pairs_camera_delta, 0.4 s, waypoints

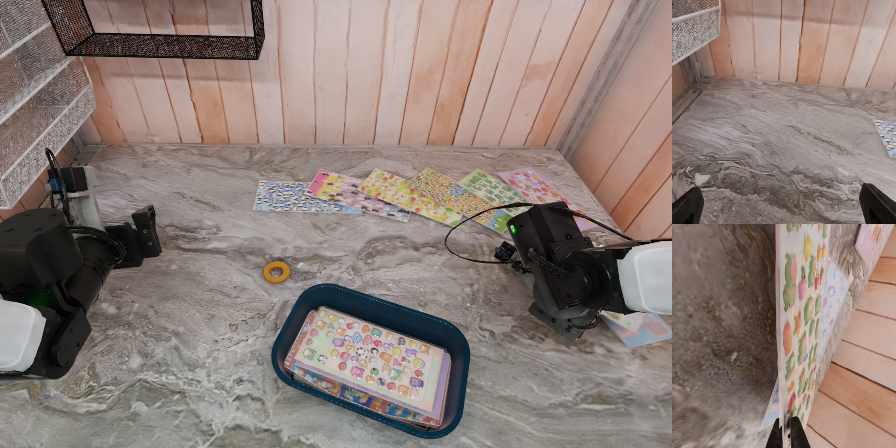R 362 110 580, 60 18 78, 51 -84 -19, 4. L -323 -12 579, -12 -55 83, 99 -10 7, 91. Camera 534, 4 -71 -70

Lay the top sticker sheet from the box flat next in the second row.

R: position x=-7 y=+6 z=+33 rotation rx=+3.3 ry=-3.3 rz=-0.8 grip=+36 | L: position x=+0 y=+0 z=+0
